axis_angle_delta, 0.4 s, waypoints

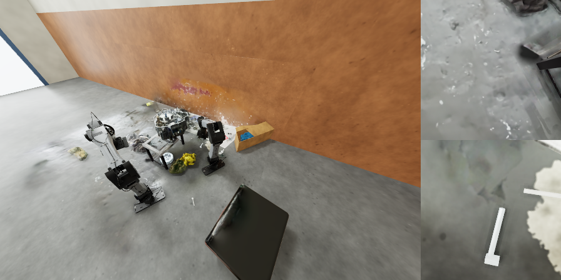R 277 -306 98, 26 -1 -96, -62 -76 -16, 27. L 271 298 312, 47 -1 -88, 0 -100 2, 92. Camera -491 77 903, 61 -38 -69, -52 -85 0

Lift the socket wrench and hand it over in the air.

right position: 0.3 1.1 -1.8; rotation: 0.19 0.36 -0.91 6.8; gripper: 2.6
